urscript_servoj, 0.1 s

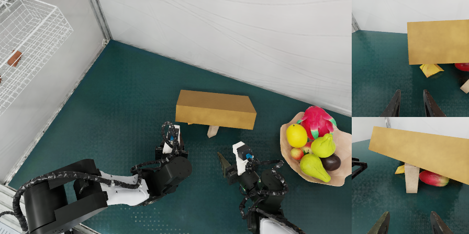R joints 19 116 43 54 -28 -9, 424 -72 72, 64 72 -29, 74 -67 -1, 54. L joints -42 116 47 40 -54 -22, 412 109 74, 92 26 -28, 26 -97 -4, 32. Camera 158 -15 774, 41 19 -89, 39 -92 -2
servoj([0.3254, 2.0282, 0.7475, 0.9459, -0.4968, -0.1487]) # right
rq_move(106) # right
servoj([-0.7356, 2.0303, 0.8280, 0.6947, -0.9446, -0.3852]) # left
rq_move(167) # left

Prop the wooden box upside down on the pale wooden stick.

servoj([0.3249, 2.0204, 0.7457, 0.9503, -0.4993, -0.1495]) # right
rq_move(103) # right
servoj([-0.7357, 2.0144, 0.8281, 0.6900, -0.9482, -0.3851]) # left
rq_move(165) # left
